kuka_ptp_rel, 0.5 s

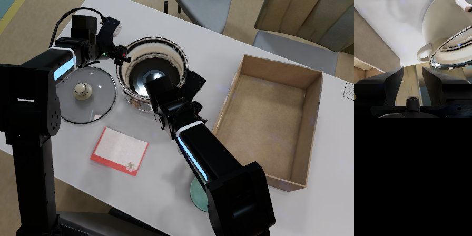R joints 44 138 104 -27 34 54, 470 67 182, 62 -10 -77, 33 94 14, 35. L joints 14 140 99 -12 22 16, 576 330 164, 60 -18 -78, 19 98 -8, 41. Camera 147 -7 919, 33 11 -94, 31 -95 0

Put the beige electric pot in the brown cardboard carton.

R: PTP_REL {A1 0.02, A2 9.16, A3 13.70, A4 -0.23, A5 2.84, A6 -6.95}
R: GRIP(36.5)
L: PTP_REL {A1 -0.04, A2 0.00, A3 0.00, A4 0.05, A5 0.03, A6 0.01}
L: GRIP(39.8)
